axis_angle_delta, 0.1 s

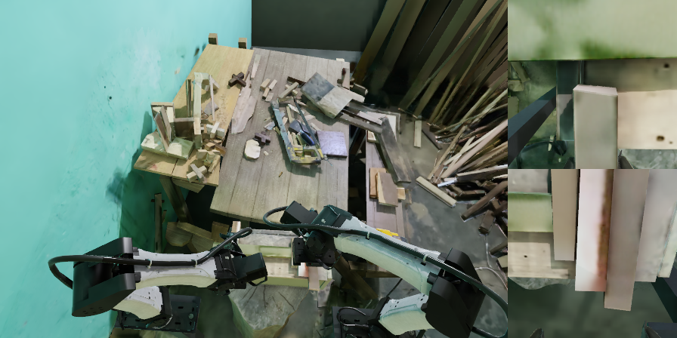R 149 -101 240, 1 1 -100, 5 -100 -1, 55. L 118 117 160, 29 2 -96, 1 -100 -1, 22. Camera -125 42 1076, 56 3 -83, 7 -100 1

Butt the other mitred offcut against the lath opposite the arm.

right position: 0.0 0.0 0.0; gripper: 5.5
left position: 1.0 -0.2 0.2; rotation: 0.09 0.92 -0.39 0.5; gripper: 0.7
